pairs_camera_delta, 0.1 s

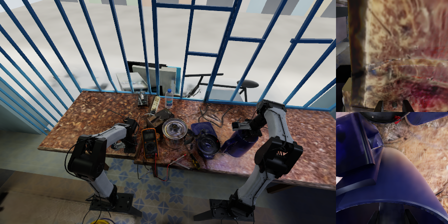R 455 136 799, -12 63 77, 10 -76 64, 29. L -221 249 867, 4 66 75, -4 -75 66, 23. Camera 858, 2 -65 -76

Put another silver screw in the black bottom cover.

R: position x=-5 y=+6 z=-1 rotation rx=-2.8 ry=+0.1 rz=+0.5 grip=-3 | L: position x=+1 y=+1 z=+2 rotation rx=+0.5 ry=+0.5 rz=-0.2 grip=+1
